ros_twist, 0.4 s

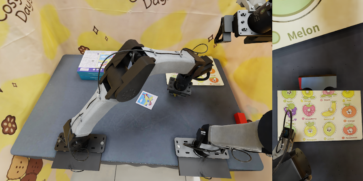R 270 -280 311, 47 1 -88, 2 -100 0, 92. L 250 -174 15, 12 -3 -99, -28 -96 0, 28. Camera -88 3 558, 54 4 -84, 5 -100 -1

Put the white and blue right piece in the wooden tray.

right_twist: {linear: {x: 0.000, y: 0.000, z: 0.000}, angular: {x: 0.00, y: 0.00, z: 0.00}}
right_gripper: {position: 0.092}
left_twist: {linear: {x: 0.022, y: 0.066, z: 0.090}, angular: {x: 0.06, y: 0.03, z: -0.27}}
left_gripper: {position: 0.017}
